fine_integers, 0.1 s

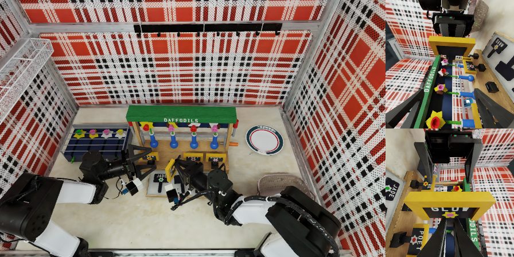R 276 -16 199, 69 73 -5, 7 0 100, 13. L 294 83 197, 29 -96 1, -11 -4 -99, 93. Camera -130 -72 877, 64 1 -77, 0 -100 -1
27601,-1596,19920,7738,18245,17683,1315,29368,8303,19728,-4373,20825,-21372,9260

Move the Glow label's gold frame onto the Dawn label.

26727,-1252,20135,6766,18311,17918,0,26040,6200,20370,-1305,21761,-21626,9260
